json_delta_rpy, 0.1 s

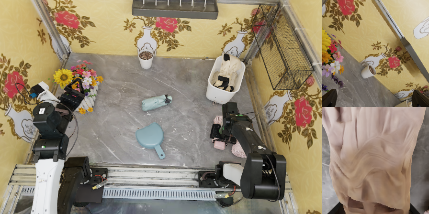R 188 -315 43, 16 -5 -99, -26 -97 0, 66. L 248 306 328, 100 -3 -6, 3 -63 77, 91. Camera -191 -14 927, 52 -1 -85, 2 -100 3

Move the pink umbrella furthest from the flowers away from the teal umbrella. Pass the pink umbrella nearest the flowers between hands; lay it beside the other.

{"right": {"position": {"x": -2.6, "y": -0.2, "z": -2.8}, "rotation": {"roll": 0.2, "pitch": 0.6, "yaw": -0.1}, "grip": 0.29}, "left": {"rotation": {"roll": 0.0, "pitch": 0.0, "yaw": 0.3}}}
